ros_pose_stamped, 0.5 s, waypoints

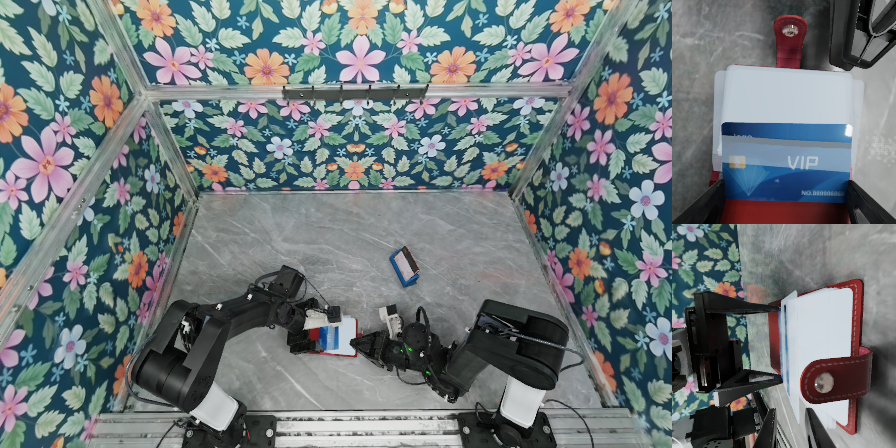R 181 17 49, 33 86 -38, -5 -38 -92, 21. L 219 113 28, -1 -55 -83, -100 0 1, 84. Camera -114 65 907, 62 0 -78, -1 -100 -1
right_pose: {position: {x: 0.1807, y: 0.0169, z: 0.0487}, orientation: {x: -0.822, y: 0.117, z: -0.126, w: 0.543}}
right_gripper: {position: 0.0208}
left_pose: {position: {x: 0.2193, y: 0.1126, z: 0.0281}, orientation: {x: 0.676, y: -0.677, z: 0.202, w: 0.208}}
left_gripper: {position: 0.0843}

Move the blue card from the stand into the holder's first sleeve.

right_pose: {position: {x: 0.1825, y: 0.0268, z: 0.0429}, orientation: {x: -0.823, y: 0.123, z: -0.126, w: 0.540}}
right_gripper: {position: 0.0220}
left_pose: {position: {x: 0.2184, y: 0.1089, z: 0.0280}, orientation: {x: 0.667, y: -0.681, z: 0.213, w: 0.216}}
left_gripper: {position: 0.0782}
